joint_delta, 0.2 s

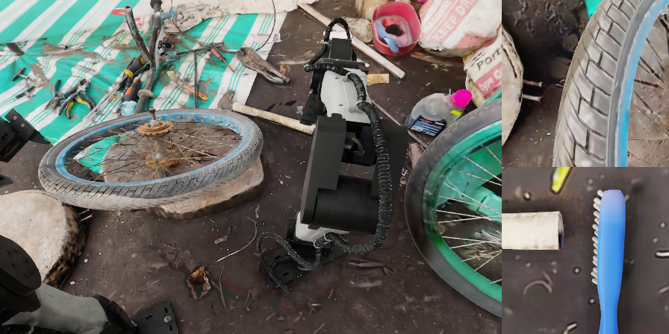R joints -34 76 55 -47 5 12, 237 -380 124, 26 -29 -92, -73 -68 0, 61. L joints 16 92 95 -79 17 -12, 327 240 233, 30 -21 -93, 37 -87 32, 94. Camera -135 -16 694, 50 -22 -84, -41 -91 -1

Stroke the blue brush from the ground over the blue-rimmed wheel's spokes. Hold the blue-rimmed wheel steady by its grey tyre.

R504510486526520524499 L506511497507527489500
